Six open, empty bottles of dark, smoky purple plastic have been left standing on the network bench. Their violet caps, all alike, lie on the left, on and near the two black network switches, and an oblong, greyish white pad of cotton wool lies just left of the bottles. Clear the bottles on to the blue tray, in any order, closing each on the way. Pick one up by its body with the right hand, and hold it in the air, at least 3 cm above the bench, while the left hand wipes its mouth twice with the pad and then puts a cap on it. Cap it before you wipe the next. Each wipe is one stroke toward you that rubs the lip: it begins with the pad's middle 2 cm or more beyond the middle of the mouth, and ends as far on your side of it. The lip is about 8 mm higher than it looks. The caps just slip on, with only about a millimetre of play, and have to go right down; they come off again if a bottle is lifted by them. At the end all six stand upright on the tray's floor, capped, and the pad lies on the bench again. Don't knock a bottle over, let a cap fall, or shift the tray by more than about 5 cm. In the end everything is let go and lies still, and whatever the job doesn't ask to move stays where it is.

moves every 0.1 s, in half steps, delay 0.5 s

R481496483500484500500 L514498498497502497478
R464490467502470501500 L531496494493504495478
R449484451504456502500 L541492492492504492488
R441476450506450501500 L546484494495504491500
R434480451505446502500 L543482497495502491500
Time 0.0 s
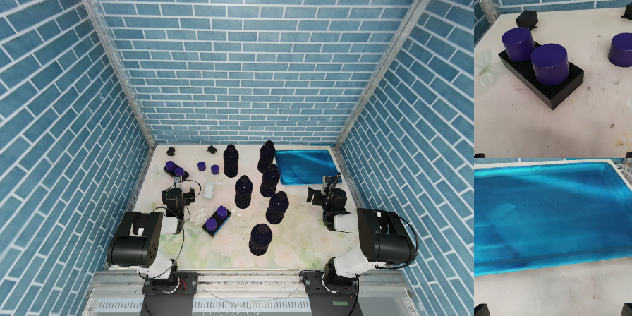C549 R607706376509545589600497491094 L436704374480543588598511517094

R428486446505442502500 L542480499495502491500
R427492443505442504500 L542478499495502491500
R426492439505440504500 L541478496495502491500
R425490438505440504500 L541480496495502491500
R425490438507440505500 L542480494492502492500
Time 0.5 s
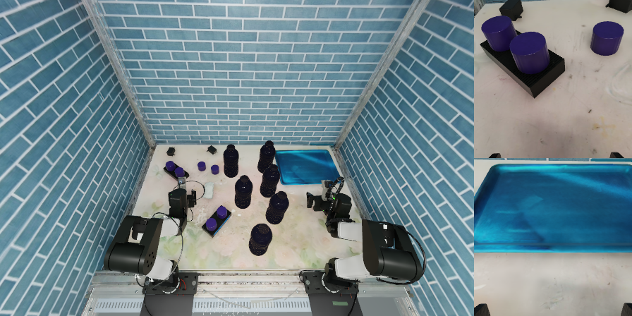C549 R601704369493543590600498508094 L443706371485548586599509513073

R424492435506440507500 L542478494492502492500
R425496432503440508500 L542476494494502493500
R426494430502440510500 L542478494494502493500
R426494426504440511500 L541480492493504495500
R429496427503444512500 L538478493493504497500
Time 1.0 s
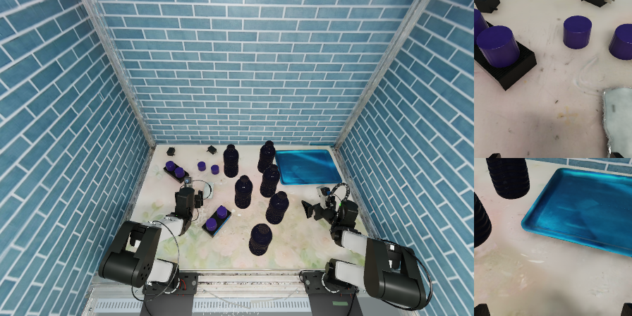C549 R591700359465539585592498539094 L452704369491553584600504508073

R436496432503450512500 L533476495495504498500
R444496438501456512500 L528476497
R458498451500468509500 L516480498
R465498456499474508500 L513480499500500500500
R467498461499476508500 L512476503
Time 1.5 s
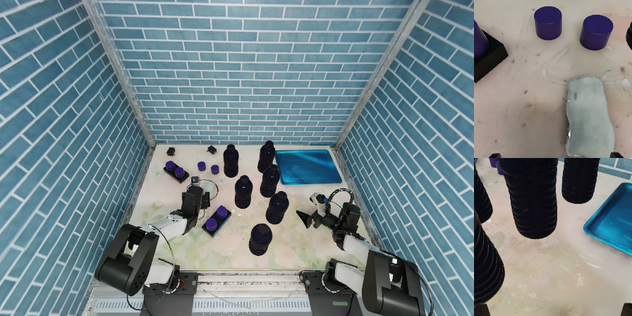C549 R579698349438534571575498566094 L461703367497559581600501503073

R469500462498478510500 L513472506503500499500
R470500465498480510500 L515472506
R472500466498482510500 L513472506503500499500
R473500466498482510500 L513474506
R475500467496482509500 L511474505
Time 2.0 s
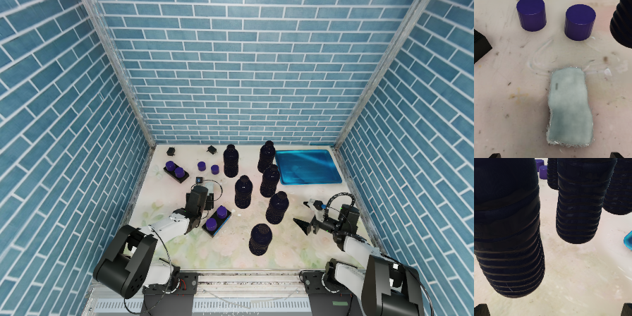C549 R573697342425531559561497579094 L466703365500563578600501500073

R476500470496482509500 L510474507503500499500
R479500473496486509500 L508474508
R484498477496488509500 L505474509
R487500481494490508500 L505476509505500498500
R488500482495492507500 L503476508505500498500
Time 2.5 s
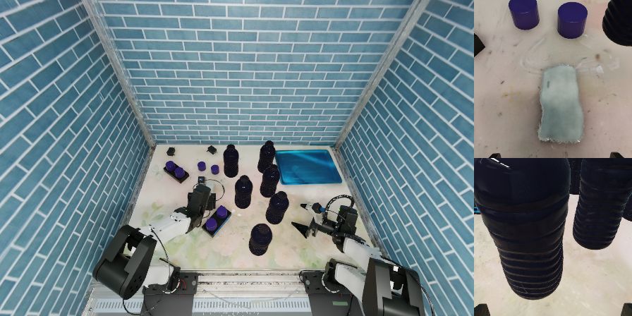C549 R570697339421528554555497583094 L468703364501564577600500499073

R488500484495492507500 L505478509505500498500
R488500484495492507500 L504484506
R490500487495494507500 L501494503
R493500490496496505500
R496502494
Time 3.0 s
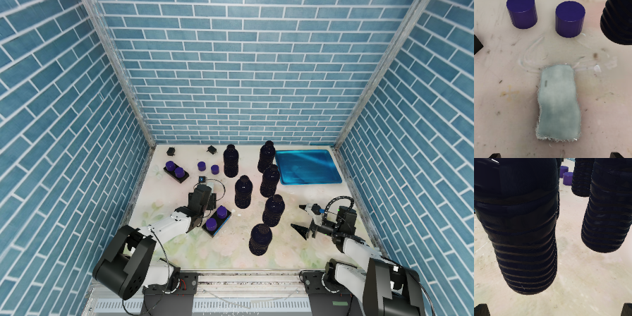C549 R568697337418527551552497585094 L468702364501565576600501498073

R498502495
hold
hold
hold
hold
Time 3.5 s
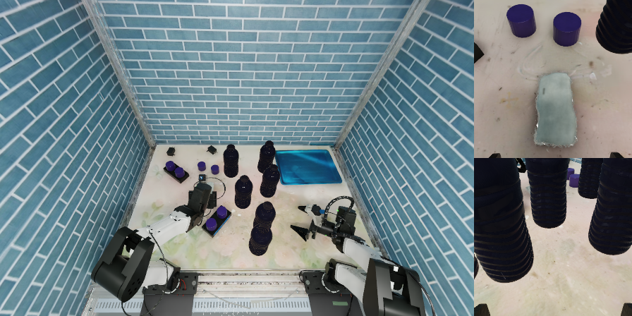C549 R567697336416526548550500587094 L469700365502563577600500498073

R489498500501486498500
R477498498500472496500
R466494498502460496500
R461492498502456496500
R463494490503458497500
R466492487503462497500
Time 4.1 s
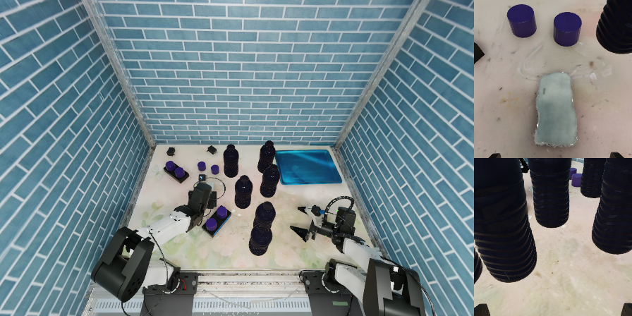C549 R566697335416526547549501587094 L469700365502563578600500498073

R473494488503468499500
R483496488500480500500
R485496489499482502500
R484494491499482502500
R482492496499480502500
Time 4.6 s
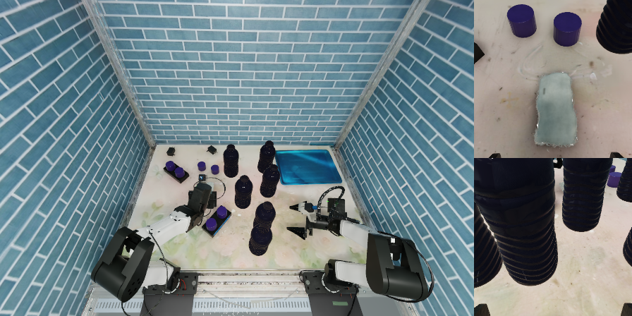C549 R560698335408529525526501596094 L469700365502563578600500498073

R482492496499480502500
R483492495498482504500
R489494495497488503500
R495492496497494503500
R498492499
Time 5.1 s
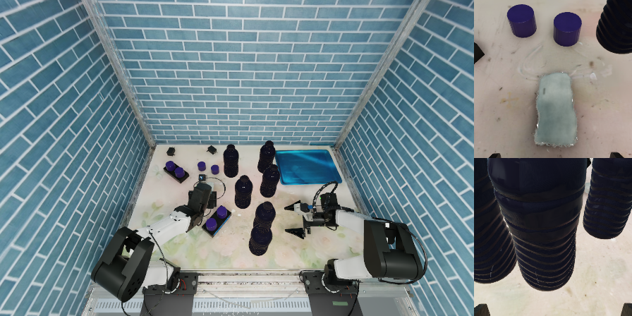C549 R556698333405530511512499599094 L469700365502563578600500498073

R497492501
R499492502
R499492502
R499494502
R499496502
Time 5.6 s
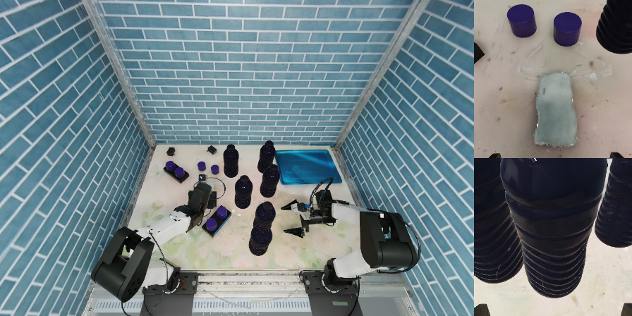C549 R554698332405530503503498600094 L469700365502563578600500498073

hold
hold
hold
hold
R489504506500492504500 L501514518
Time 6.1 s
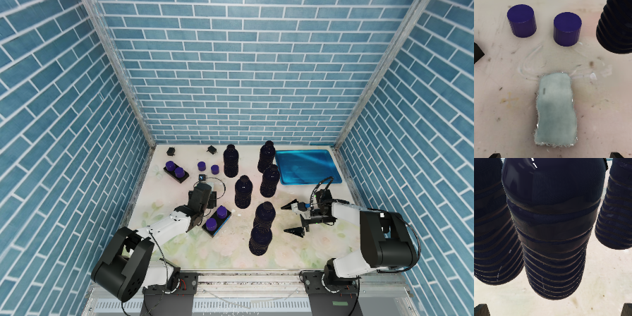C549 R554697333405530503502499600094 L469700365502563578600500498073

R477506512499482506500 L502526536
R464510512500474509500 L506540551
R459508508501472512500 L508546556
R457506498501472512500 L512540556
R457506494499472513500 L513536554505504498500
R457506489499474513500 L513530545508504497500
